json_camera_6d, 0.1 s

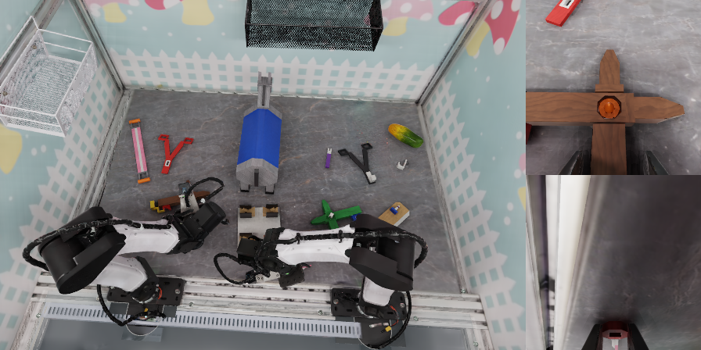R 85 269 916, 26 41 87, -25 -84 47, 19. L -215 103 999, -20 -32 93, 97 -20 14, 44. Camera 944, 1 -49 -87
{"right": {"position": [0.085, 0.269, 0.916], "rotation": [-0.931, 0.344, 0.120, -0.252, -0.845, 0.472], "gripper": 0.019}, "left": {"position": [-0.215, 0.103, 0.999], "rotation": [-0.145, -0.924, -0.355, 0.969, -0.205, 0.136], "gripper": 0.044}}

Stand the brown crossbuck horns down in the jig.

{"right": {"position": [0.085, 0.269, 0.916], "rotation": [-0.932, 0.343, 0.118, -0.251, -0.845, 0.472], "gripper": 0.000}, "left": {"position": [-0.216, 0.103, 0.999], "rotation": [-0.142, -0.924, -0.356, 0.970, -0.202, 0.137], "gripper": 0.000}}
